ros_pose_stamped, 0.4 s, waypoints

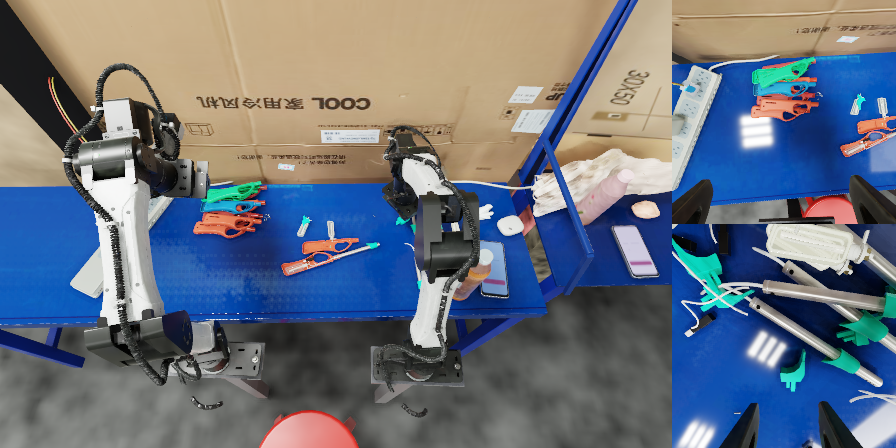R 385 -208 54, 8 -10 -99, -79 -61 0, 40. L 278 272 312, 47 -2 -88, 0 -100 2, 94. Camera -155 -32 951, 48 0 -88, 3 -100 2
right_pose: {position: {x: 0.3850, y: -0.2079, z: 0.0537}, orientation: {x: 0.895, y: -0.441, z: 0.057, w: 0.029}}
right_gripper: {position: 0.0395}
left_pose: {position: {x: 0.2780, y: 0.2719, z: 0.3116}, orientation: {x: 0.970, y: 0.000, z: 0.243, w: 0.008}}
left_gripper: {position: 0.0940}

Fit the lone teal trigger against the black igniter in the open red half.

right_pose: {position: {x: 0.3848, y: -0.2151, z: 0.0184}, orientation: {x: 0.893, y: -0.446, z: 0.053, w: 0.032}}
right_gripper: {position: 0.0400}
left_pose: {position: {x: 0.2779, y: 0.2718, z: 0.3118}, orientation: {x: 0.970, y: 0.000, z: 0.244, w: 0.008}}
